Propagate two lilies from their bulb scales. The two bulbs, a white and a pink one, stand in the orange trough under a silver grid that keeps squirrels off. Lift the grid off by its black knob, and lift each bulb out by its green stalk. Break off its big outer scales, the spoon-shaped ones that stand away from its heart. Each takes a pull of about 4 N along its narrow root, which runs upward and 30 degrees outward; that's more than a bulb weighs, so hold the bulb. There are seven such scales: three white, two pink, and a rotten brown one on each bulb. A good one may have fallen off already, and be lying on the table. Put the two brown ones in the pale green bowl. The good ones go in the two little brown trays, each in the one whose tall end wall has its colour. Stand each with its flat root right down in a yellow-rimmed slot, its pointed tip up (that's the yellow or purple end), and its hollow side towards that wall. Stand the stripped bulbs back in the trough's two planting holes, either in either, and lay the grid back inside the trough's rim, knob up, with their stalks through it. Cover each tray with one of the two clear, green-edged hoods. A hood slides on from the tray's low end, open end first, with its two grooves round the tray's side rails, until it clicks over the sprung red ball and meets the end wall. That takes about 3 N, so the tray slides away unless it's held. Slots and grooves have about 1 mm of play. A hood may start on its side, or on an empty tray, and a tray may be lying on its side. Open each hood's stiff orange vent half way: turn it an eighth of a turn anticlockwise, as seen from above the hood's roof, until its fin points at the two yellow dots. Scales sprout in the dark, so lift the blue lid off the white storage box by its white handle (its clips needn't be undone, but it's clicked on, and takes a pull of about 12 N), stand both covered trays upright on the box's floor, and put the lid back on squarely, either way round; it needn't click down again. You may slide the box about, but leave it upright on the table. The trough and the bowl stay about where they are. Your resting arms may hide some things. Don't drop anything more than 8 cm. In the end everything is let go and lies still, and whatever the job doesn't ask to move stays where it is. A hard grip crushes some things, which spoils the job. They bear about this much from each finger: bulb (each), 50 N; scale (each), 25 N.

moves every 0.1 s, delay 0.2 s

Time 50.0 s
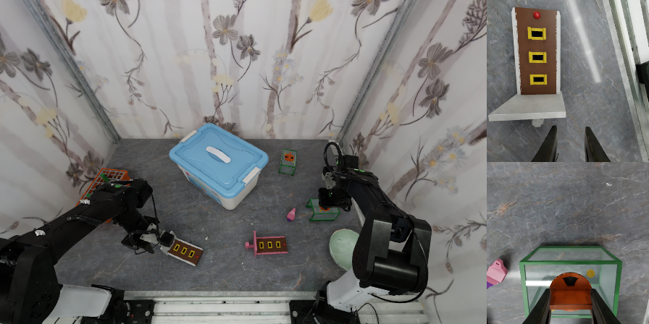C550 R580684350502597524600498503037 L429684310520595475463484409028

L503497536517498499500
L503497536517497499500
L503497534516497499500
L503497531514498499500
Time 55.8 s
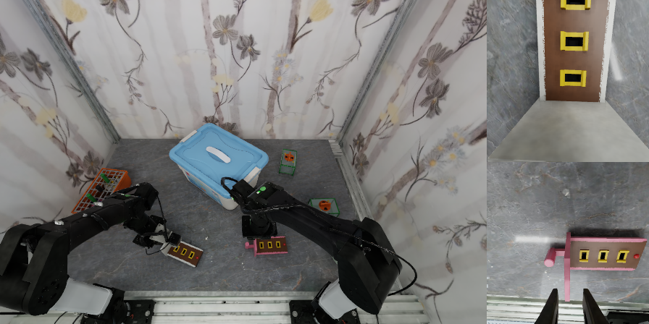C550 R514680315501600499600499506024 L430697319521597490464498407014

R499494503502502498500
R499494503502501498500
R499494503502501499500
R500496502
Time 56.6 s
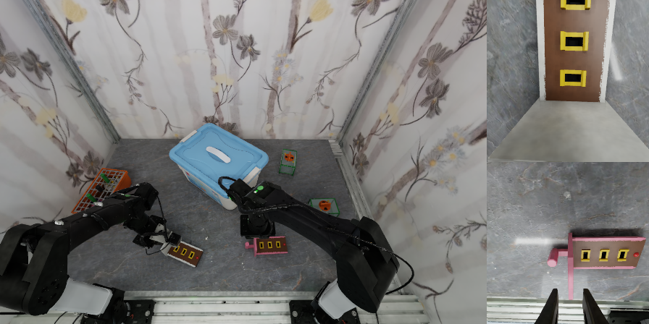C550 R513679316502600500600498504024 L430697319521597490464498407014

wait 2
R499515499 L501488501501500500490
R499530497 L501476502503500499490
R500538496501499500500 L501470503504500499490
R500533497 L506465501503493501490
R498522501 L512466497501487503490
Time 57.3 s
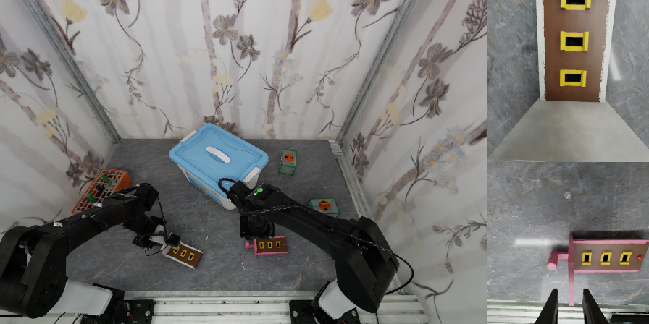C550 R513684314503600500600497504024 L430694317520597489463497407014

R497512504502500502492 L516473489499481505490
R499509502501500501492 L515479485498475507490
R502508499500500500489 L513483485499471507490
R503508498499500499493 L512486485500468507490
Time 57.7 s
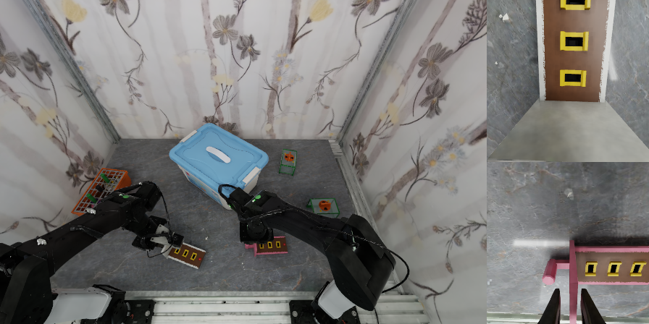C550 R512688315501600502600499505018 L434688313517598491470496405014

R504508497499500499486 L510488484501467506490
R504508497498500499489 L509489484502467506490
R503507497498500499495 L507489486504466504490
R503507497498500499495 L507489487505466503490
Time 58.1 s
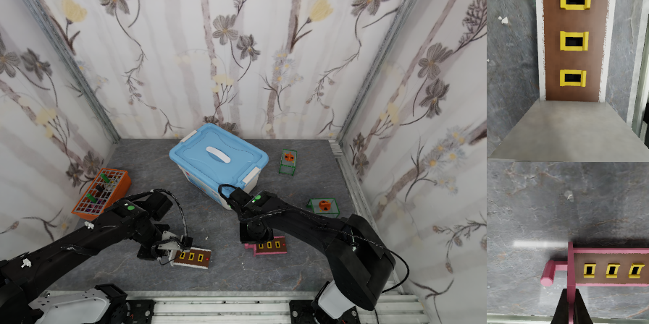C550 R512688315502600502600498505006 L438685306510599492493493400014

R503507497498500499494 L506489489506465502490
R503507497 L506488490507466501490
R503507497 L506489491507466499490
R503507497 L505489492508466498490
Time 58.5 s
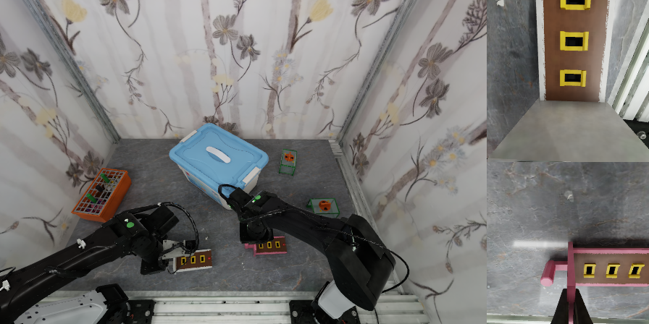C550 R512688315502600502600498505006 L440683297506600496520495402014

R503507497 L505490493509465496490
R503507497 L505491494509465495490
R503507497 L505494496509465493490
R503507497 L505496498509466492490
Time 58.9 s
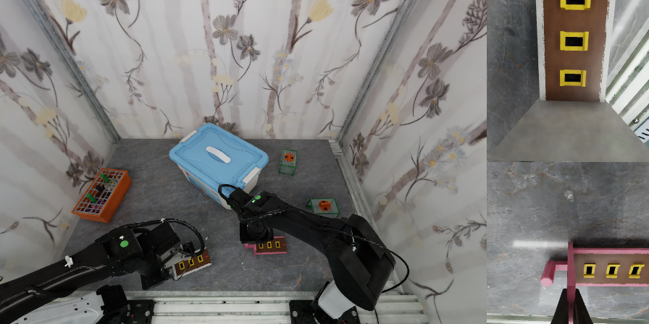C550 R512688315502600502600498505006 L440682289505600502545499410014

R503507497 L506502499509466491490
R503507497 L508505500510466490490
R503507497 L510509503510468488490
R503507497 L512511506510469486490
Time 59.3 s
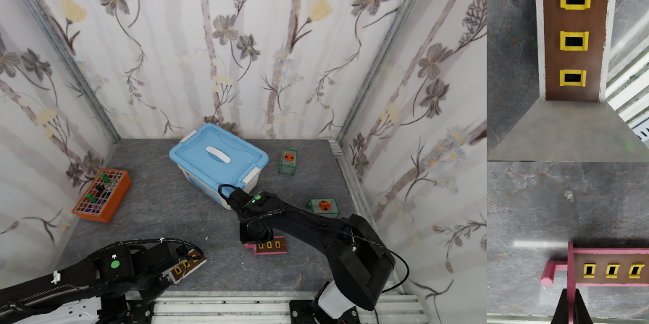C550 R512688315502600502600498505006 L438685282505600507569502427014

R503507497 L514511510509475486490
R503507497 L516508513509481488490
R503507497 L518505515508487489490
R503507497 L519502516508491490490
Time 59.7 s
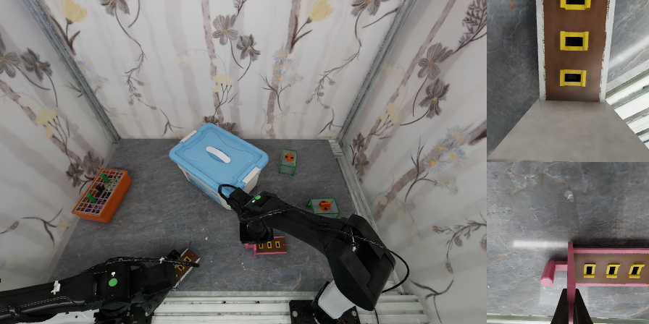C550 R512688315502600502600498505006 L436691278506599511581501442014

R503507497 L518498515508493491490
R503507497 L515499514507495493490
R503507497 L513500513507496494490
R503507497 L512501512506497495490
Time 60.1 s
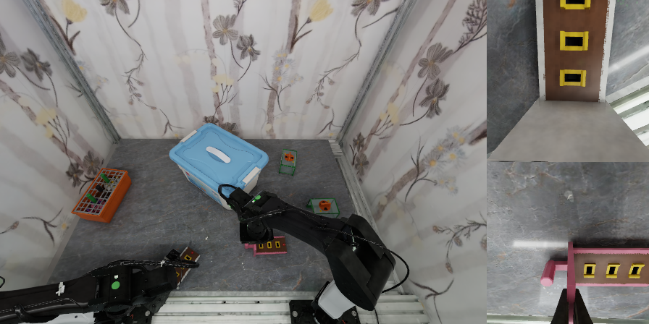C550 R512688315502600502600498505006 L438694279510599514585499448014

R503507497 L510499511506497496490
R503507497 L510499510505498496490
R503507497 L509501509504498496490
R503507497 L508500509504498497490
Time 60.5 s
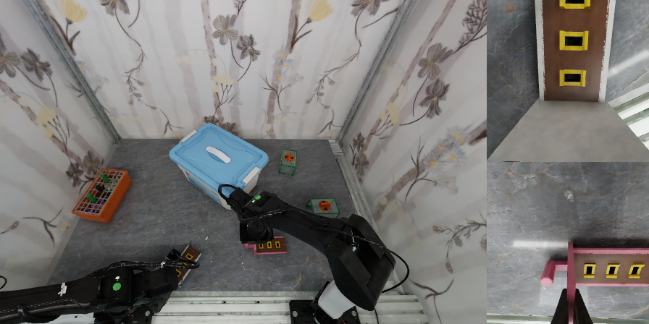C550 R512688315502600502600498505006 L439696280512598516586498449014

R503507497 L507499508504498497490
R503507497 L507498508503498497490
R503507497 L507498508503498497490
R503507497 L507498508503498497490
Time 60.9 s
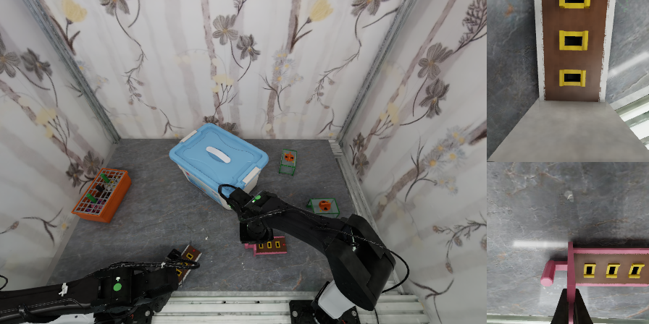C550 R512688315502600502600498505006 L439696280513598517586498449014

R503507497 L507498507503498497490
R503507497 L507498507503498497490
R503507497 L507498507503498497490
R503507497 L507498506503499497490
R503507497 L506498505503499498490
R503507497 L504498504
R503507497 L503498503
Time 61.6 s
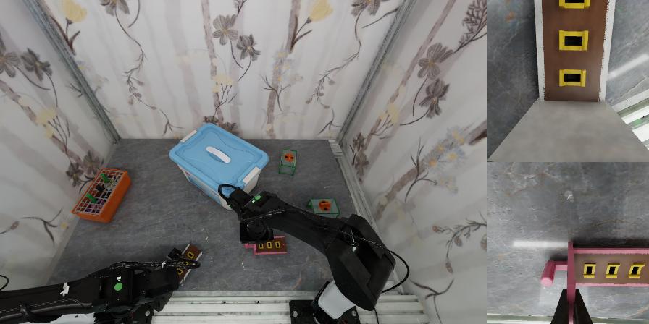C550 R512688315502600502600498505006 L440697281514597519586498449014

R503507497 L501498502
R503507497 L501498501
R503507497 L500498501
R503507497
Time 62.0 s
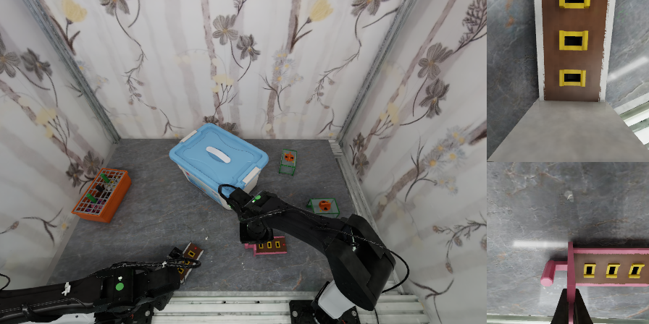C550 R512688315502600502600498505006 L441697282514597520586497450014

R503507497
R503507497
R502492497500500501494 L499499500500500500515
R502477497501500502494 L499499500500500500515
R502473498 L499499500500500501513
R502469491502493503494 L500484498500500499500
R501466485502486503494 L500469496500500497500
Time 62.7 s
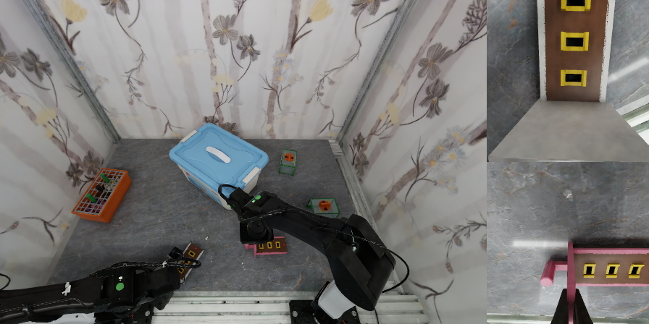C550 R513687314503600501600497505006 L441697282514597521587498450027

R500471486502487503494 L500470497500500497500
R503478481501482502494 L496472495
R505485478501478501494 L489477493497500504500
R507488473501473501494 L489485492497500506500
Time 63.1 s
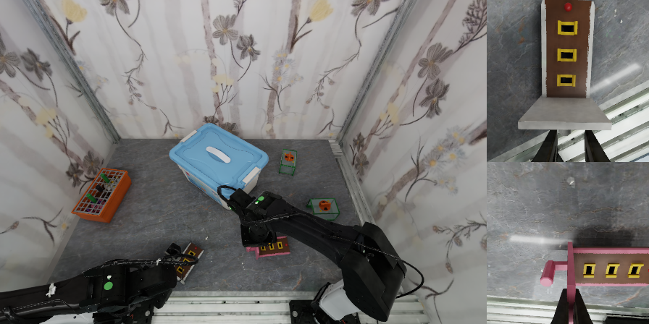C550 R514682311502600502599498515006 L443687283521595523587493450027

R510490470500471501494 L491493494497500506500
R512491471500471501494 L491502494497501506500
R512492473501471501494 L493503495497501505500
R509493475501470501494 L496501496
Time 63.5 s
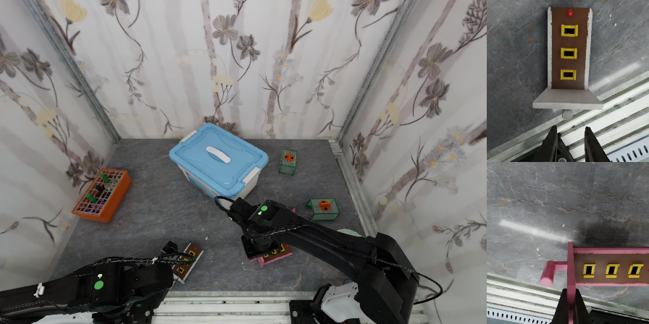C550 R516681303502600502592497539006 L441684282516596522587496451027

R506493478501470502494 L497500497
R501494483500470501494 L498500497
R498494486500470501494 L498500497
R492494489500469502494 L499499497
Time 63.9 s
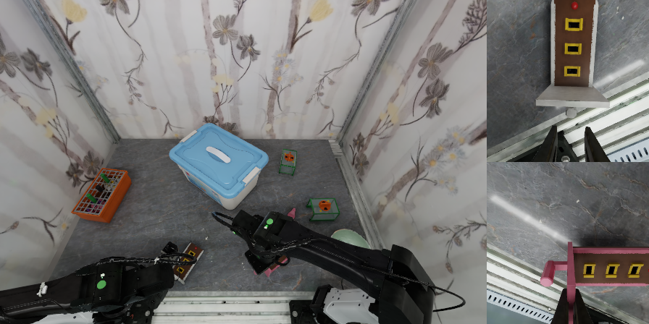C550 R519681296502600503580497560006 L441684282515597521587498451027

R489493491501469502494 L500499497
R485493492501470502494 L501499497
R481493493501470502494 L501500498
R478492495501470502494
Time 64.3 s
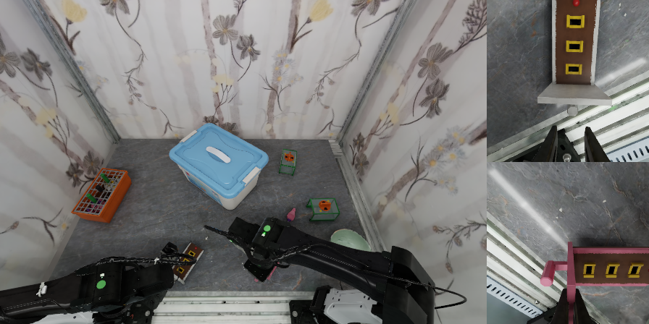C550 R517681292502600503557497582006 L440684281514597521587498450027

R475490497501470504494
R476490497501471505494
R477491497501473505494
R481497498501479504494
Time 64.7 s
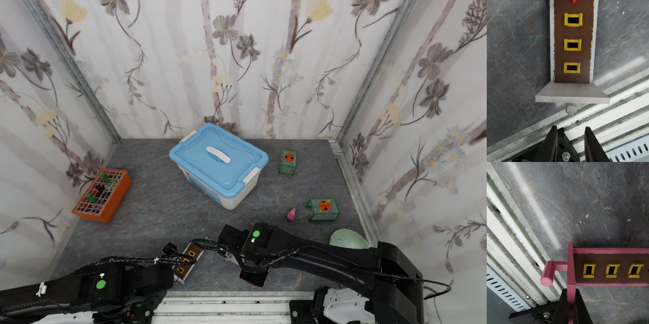C550 R512682290503600502535497594006 L440684281514597520587497450027

R485502499501485504494
R488505500501490505494
R490506501501493504494
R493504500501495503494
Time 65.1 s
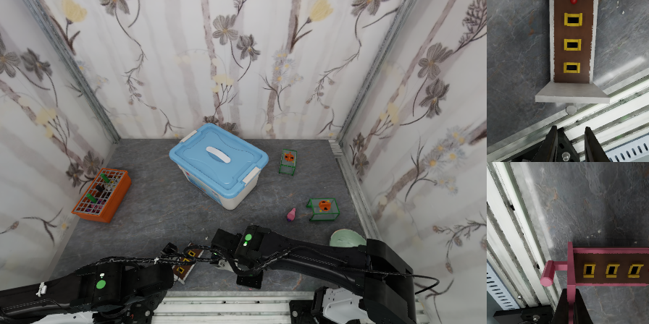C550 R509683289501600502517498598006 L440684281514597520587497450027

R494503500500496503494
R495503500500497503494
R496505500500497503494
R497503499500498502494
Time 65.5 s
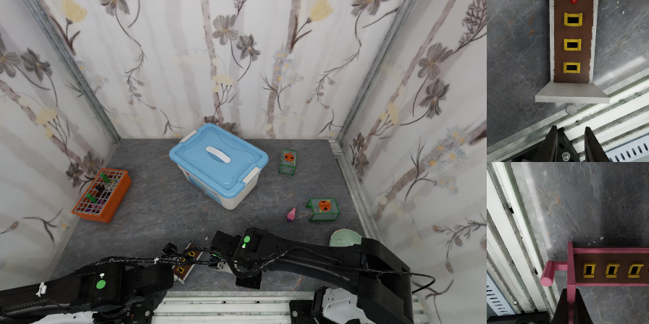C550 R508686289501600503514497599006 L440684281514597520587497450027

R497503499
R496502500500498502494
R496501500500498502494
R496500500
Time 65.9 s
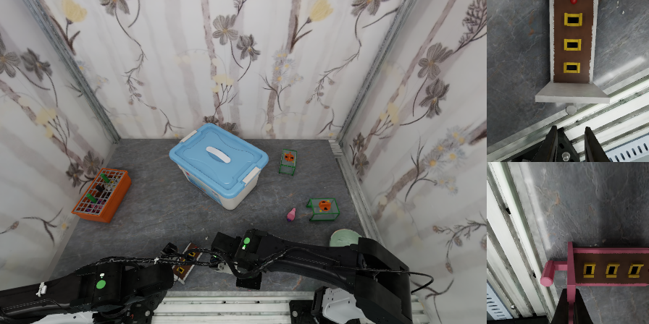C550 R508688289501600503514497599006 L440684281514597520587497450027

R496500500
R496500500
R496500500
R496500500
R496500499
R496500500
R497500500
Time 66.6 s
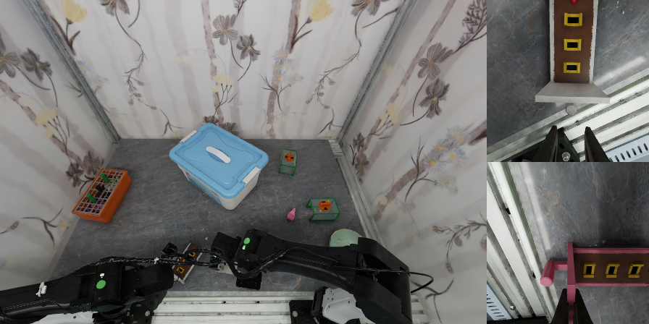C550 R508688289500600503513497599006 L440684281514597520587497450028

R497500500
R497500500
R497500500
hold
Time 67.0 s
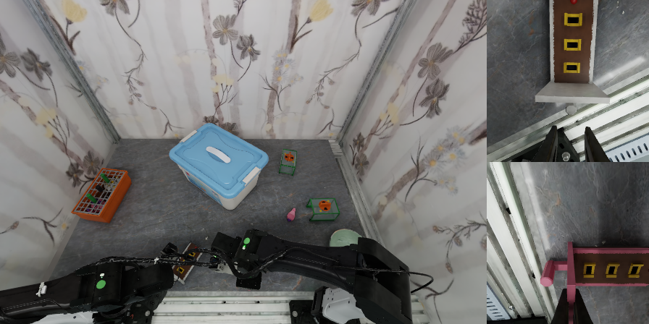C550 R508688289500600503512497599006 L440684281514597520587497450028

hold
hold
hold
hold
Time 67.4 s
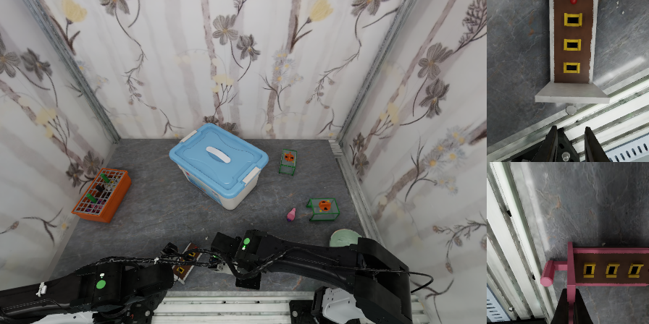C550 R507688290499600503512497599006 L440684281514597520587497450028

hold
hold
R502500499
R502500499
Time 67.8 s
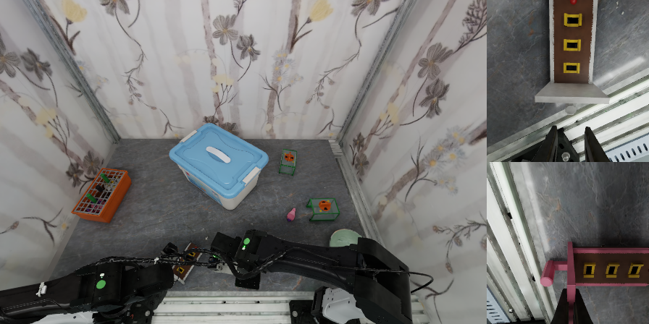C550 R506688290498600503512497599006 L441684281515597520587497450028

R503500499
R503500499500500499518
R502500499500500499518
R503500499500500499514
R503499499
R503499500
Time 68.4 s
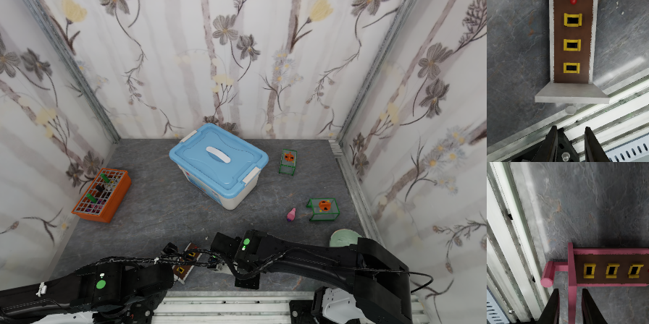C550 R506688290498600503511497599022 L441684281515597520587497450028

R503499500
R501481500501501502500
R501464501502501504500
R502455506502502504500
R502453512502502504500
R512471522500505500500
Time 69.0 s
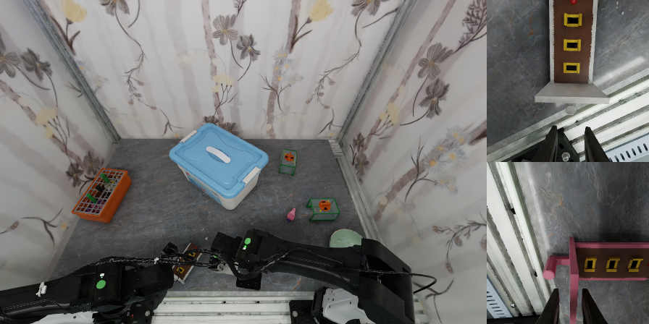C550 R507684289498600503511497599022 L441684281515597520587497450028

R522489530499507497500
R526498534498507496500
R526499534499506498540
R526500534499505499540
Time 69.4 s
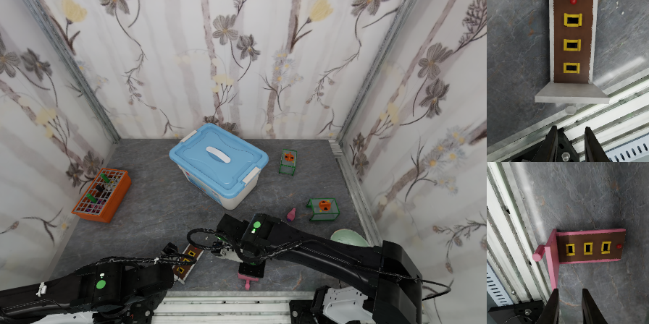C550 R510677296497600504519496598022 L441684281515597520587497450028

R527500534500505500535
R520500524500502500515
R522501522500502500508
R526502523500503500500
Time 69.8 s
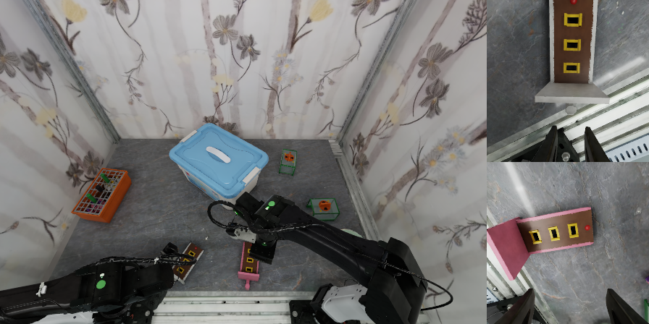C550 R519677308499600504530497595073 L440684281514597520587497450028

R532503527500505500500
R525503521500503500500
R523504521500502500500
R524506524499502500500
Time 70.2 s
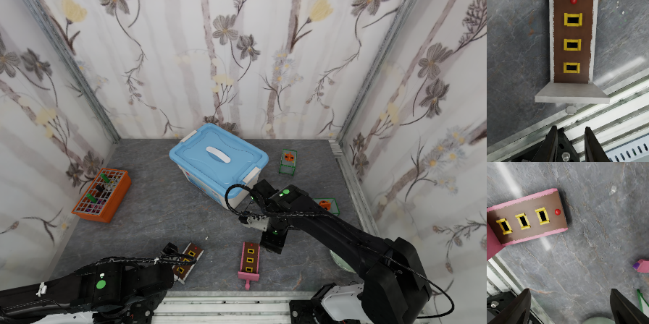C550 R528677315500600504537497593077 L440684281514597520587497450028

R529507530499504500500
R522505525500503500500
R517504529502501501500
R515503535504501502500
